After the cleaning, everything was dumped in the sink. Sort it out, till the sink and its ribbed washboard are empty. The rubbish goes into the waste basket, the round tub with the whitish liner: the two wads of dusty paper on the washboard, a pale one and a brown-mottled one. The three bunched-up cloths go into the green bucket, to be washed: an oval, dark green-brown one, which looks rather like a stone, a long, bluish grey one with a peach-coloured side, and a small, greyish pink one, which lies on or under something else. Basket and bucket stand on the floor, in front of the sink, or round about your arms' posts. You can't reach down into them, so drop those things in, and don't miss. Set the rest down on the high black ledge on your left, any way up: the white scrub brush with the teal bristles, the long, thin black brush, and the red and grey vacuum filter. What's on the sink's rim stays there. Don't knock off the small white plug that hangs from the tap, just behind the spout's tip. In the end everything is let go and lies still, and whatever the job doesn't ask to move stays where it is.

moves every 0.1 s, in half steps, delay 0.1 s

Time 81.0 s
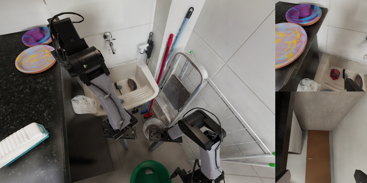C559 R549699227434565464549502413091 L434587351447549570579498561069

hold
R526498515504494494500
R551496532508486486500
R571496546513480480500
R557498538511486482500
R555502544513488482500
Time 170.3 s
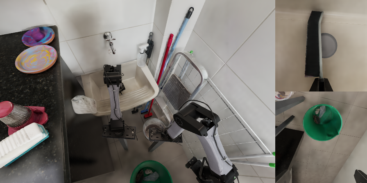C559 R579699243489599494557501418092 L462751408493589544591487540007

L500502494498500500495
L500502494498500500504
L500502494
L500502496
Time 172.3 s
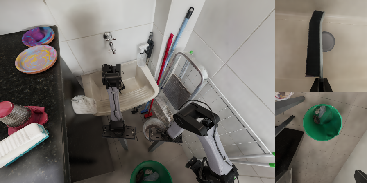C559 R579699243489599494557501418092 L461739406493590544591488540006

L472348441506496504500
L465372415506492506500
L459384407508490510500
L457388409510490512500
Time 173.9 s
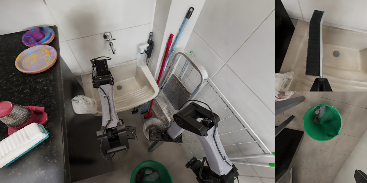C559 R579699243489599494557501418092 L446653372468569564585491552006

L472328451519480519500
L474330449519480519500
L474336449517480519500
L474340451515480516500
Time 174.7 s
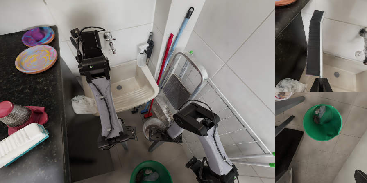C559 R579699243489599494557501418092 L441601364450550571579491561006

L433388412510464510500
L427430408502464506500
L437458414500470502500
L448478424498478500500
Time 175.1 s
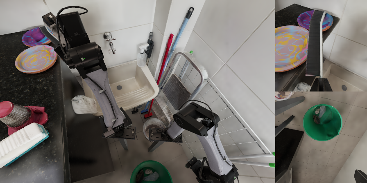C559 R579699243489599494557501418092 L427584353434544560564491577006

L450488434498482498500
L448490440500482498500
L450492444500484500500
L450490446502484500500
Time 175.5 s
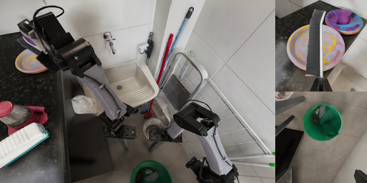C559 R579699243489599494557501418092 L415586342427550546549492587006

L450488446502484502500
L448484446502482504500
L452496446500482502500
L454504447498482498500
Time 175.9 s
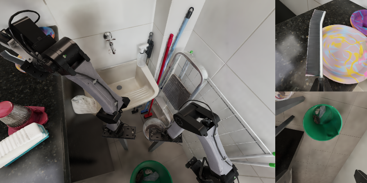C559 R579699243489599494557501418092 L404588332424554535536492593006

L458510447498482496500
L473502465500490500500
L489508474500492498500
L501510480500496498500
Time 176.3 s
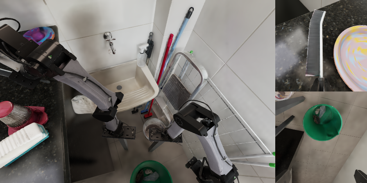C559 R579699243489599494557501418092 L396593324424560525525492596006

L503518478498494496500
L505512476498494498500
L509498480500496502500
L513488478502496506500
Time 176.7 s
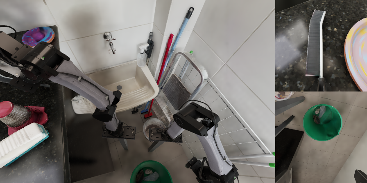C559 R579699243489599494557501418092 L394600322429567521522492597006

L515490480502496506500
L515492482502498504500
L515488484502498506500
L513494484500498504500
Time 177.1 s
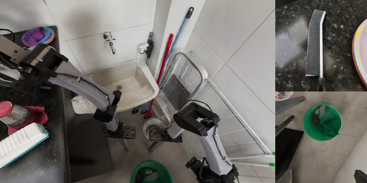C559 R579699243489599494557501418092 L394602320430569519520492598006

L514498486
L515498484
L512498486
L512496486
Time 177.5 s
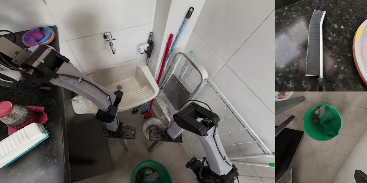C559 R579699243489599494557501418092 L394602320429568520520492598006

L512498486
L512498486
L512498486
L512498488
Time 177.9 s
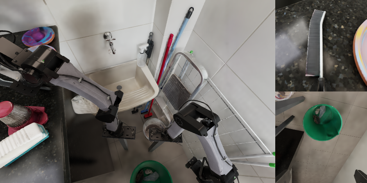C559 R579699243489599494557501418092 L394602320429567520520492598006

L512498492
L510498494
L506498498
L504498498
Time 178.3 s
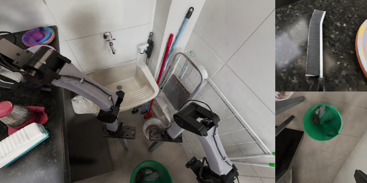C559 R579699243489599494557501418092 L395602319429567519519492598006

hold
hold
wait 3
L500498500500498500530
L500498500500498500530
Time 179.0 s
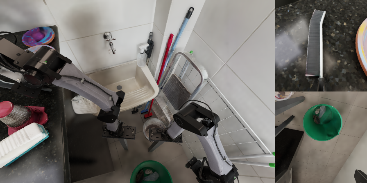C559 R579699243489599494557501418092 L396602318429568519519493598012

L500498500500498500519
hold
hold
hold
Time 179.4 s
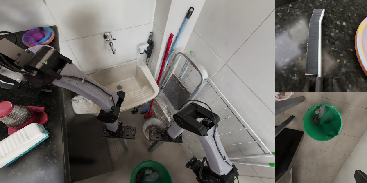C559 R579699243489599494557501418092 L396602318429568519519492598035

L512472502502502512516
L524444505505504524516
L536420507507508534524
L546396509509510546516
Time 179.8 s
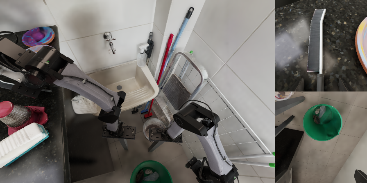C559 R579699243489599494557501418092 L398600318428567519519493598054

L534408509509508540508
L516430509505506532500
L492452508503504524500
L482466509503504518500
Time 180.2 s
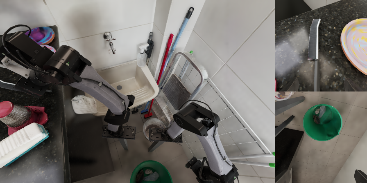C559 R579699243489599494557501418092 L405592318421557522522493597066

L482468509503504516500
L482468509503504516500
L484470511501504516500
L486474510502504514500
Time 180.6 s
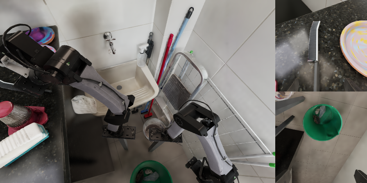C559 R579699243489599494557501418092 L404591318420556522522493597066

L490480508502502510500
L494490504502502506500
L498496502
hold
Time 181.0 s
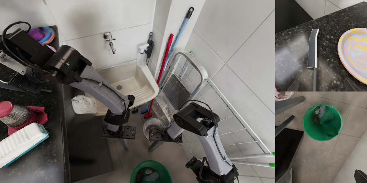C559 R579699243489599494557501418092 L403588319417551524524494597066

L502504500
L502506500
L502506500
L502506500
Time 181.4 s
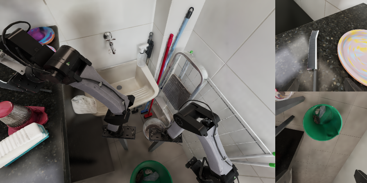C559 R579699243489599494557501418092 L402588319417550524524494597066

L504502500
L504500500
L504500500
L504500502
L504500500
hold
